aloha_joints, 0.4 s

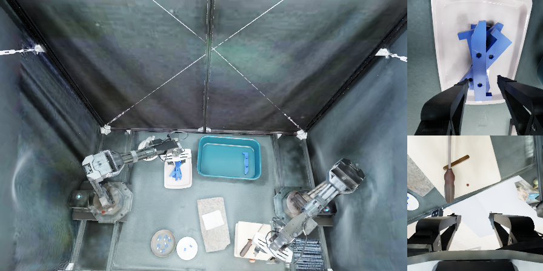R joints 41 -21 30 8 60 158, -236 -240 202, -32 17 -93, -48 -88 0, 45. L joints 33 11 15 -1 62 -68, 197 141 85, 0 -1 -100, 16 -99 1, 35. Camera -219 19 1258, 45 -1 -89, 2 -100 2
[0.570, 0.200, 0.269, -0.009, 1.085, -1.181, 0.57, 0.714, -0.370, 0.527, 0.132, 1.050, 2.762, 0.74]

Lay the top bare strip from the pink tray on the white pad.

[0.573, 0.232, 0.303, -0.009, 1.035, -1.170, 0.56, 0.714, -0.370, 0.527, 0.132, 1.050, 2.762, 0.75]
